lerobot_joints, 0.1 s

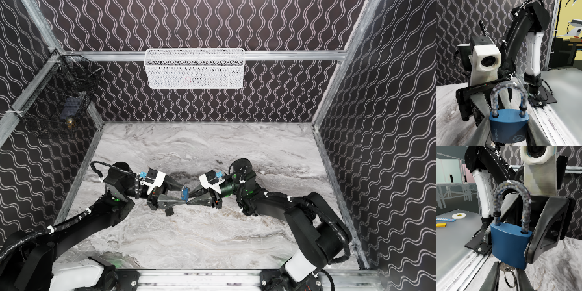R joints 35 91 41 51 -76 -2, 195 24 236, -34 94 1, 94 34 5, 18. L joints -24 72 33 41 76 2, 192 41 269, -17 -99 1, -98 17 -5, 37. Camera -121 -66 892, 63 0 -78, 0 -100 0
{"right_j1.pos": 34.5, "right_j2.pos": 91.4, "right_j3.pos": 41.1, "right_j4.pos": 51.0, "right_j5.pos": -75.7, "right_j6.pos": -2.4, "right_grip.pos": 19, "left_j1.pos": -24.0, "left_j2.pos": 72.4, "left_j3.pos": 32.7, "left_j4.pos": 41.4, "left_j5.pos": 76.5, "left_j6.pos": 1.7, "left_grip.pos": 40}

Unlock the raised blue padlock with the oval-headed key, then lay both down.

{"right_j1.pos": 34.5, "right_j2.pos": 93.1, "right_j3.pos": 40.1, "right_j4.pos": 47.6, "right_j5.pos": -76.8, "right_j6.pos": -1.9, "right_grip.pos": 0, "left_j1.pos": -24.2, "left_j2.pos": 73.5, "left_j3.pos": 31.6, "left_j4.pos": 39.8, "left_j5.pos": 76.7, "left_j6.pos": 1.8, "left_grip.pos": 0}
